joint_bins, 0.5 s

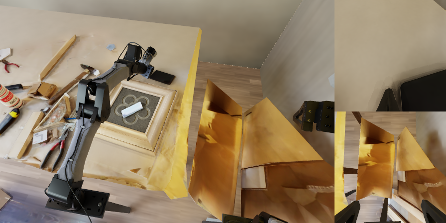R joints -14 75 100 -85 -5 -12, 269 -361 327, 49 -3 -87, -2 -100 2, 92. L joints -7 160 139 -22 17 16, 677 179 14, 64 -37 -67, -50 -86 -1, 0. Camera -2 -16 715, 52 8 -85, 16 -99 0

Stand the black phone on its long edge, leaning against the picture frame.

128 128 128 128 128 128 255 120 131 134 126 126 126 0
